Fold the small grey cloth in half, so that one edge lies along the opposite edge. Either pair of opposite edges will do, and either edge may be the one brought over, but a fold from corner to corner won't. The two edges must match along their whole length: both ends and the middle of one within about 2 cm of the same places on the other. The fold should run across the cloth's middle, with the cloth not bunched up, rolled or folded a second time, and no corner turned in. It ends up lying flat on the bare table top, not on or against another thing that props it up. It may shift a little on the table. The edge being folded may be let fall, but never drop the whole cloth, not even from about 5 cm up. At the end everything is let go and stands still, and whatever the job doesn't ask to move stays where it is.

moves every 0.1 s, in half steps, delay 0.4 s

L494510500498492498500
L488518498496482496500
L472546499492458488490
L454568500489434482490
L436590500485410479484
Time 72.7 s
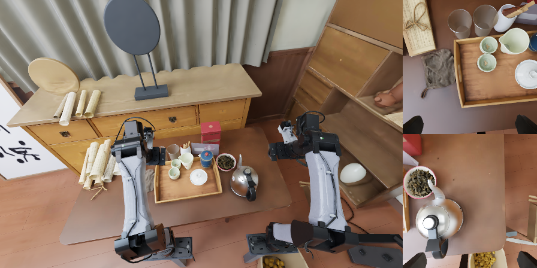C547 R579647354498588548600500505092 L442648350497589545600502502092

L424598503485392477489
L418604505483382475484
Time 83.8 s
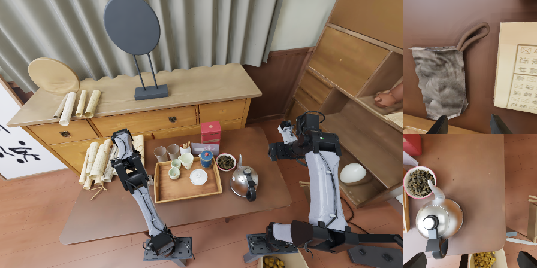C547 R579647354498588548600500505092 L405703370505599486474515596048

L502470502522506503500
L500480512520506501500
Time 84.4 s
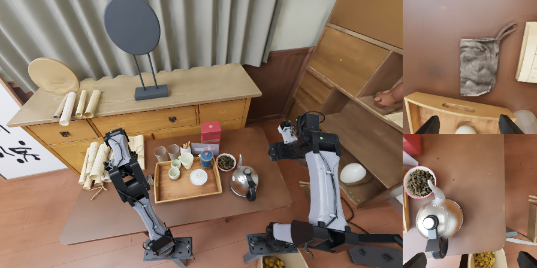C547 R579647354498588548600500505092 L408691359503599491473510596059

L499480516518504503500
L499484514512502504500
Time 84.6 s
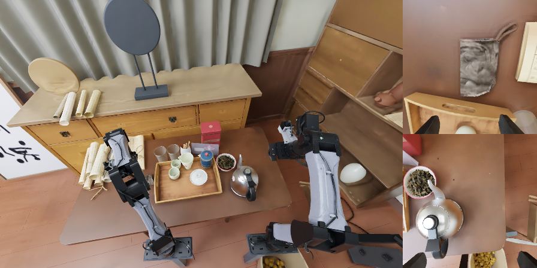C547 R579647354498588548600500505092 L408691359503600491473510596059

L498494510506502502500
L500502506
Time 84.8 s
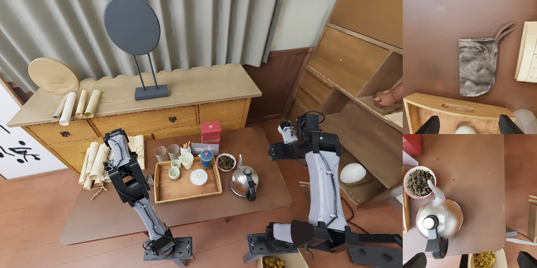C547 R579647354498588548600500505092 L408691360504600493474507596059

L500504502
L500504500
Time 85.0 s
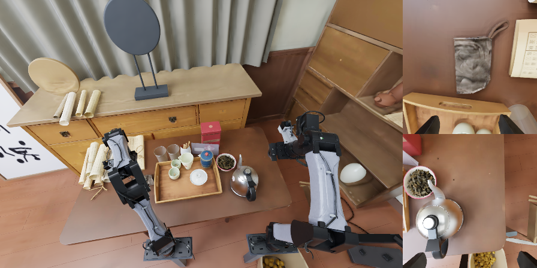C547 R579647354498588548600500505092 L408689361502600497475503597059

L500504500
L500504500
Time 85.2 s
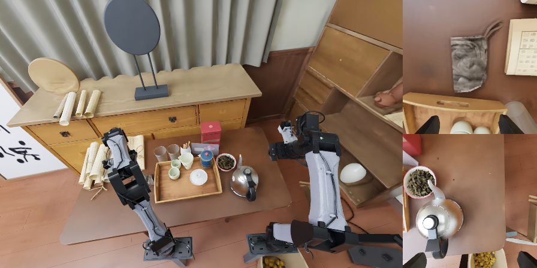C547 R579647354498588548600500505092 L407689362502600500475501597059

L500504500
hold
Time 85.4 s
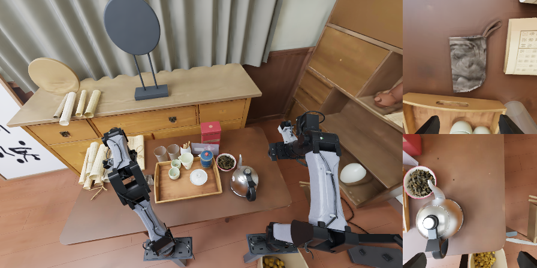C547 R579647354498588548600500505092 L407689362502600500475501597059

hold
hold
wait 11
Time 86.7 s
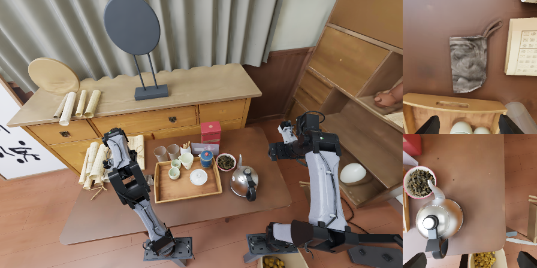C547 R579647354498588548600500505092 L407689362502600499475501597059

done
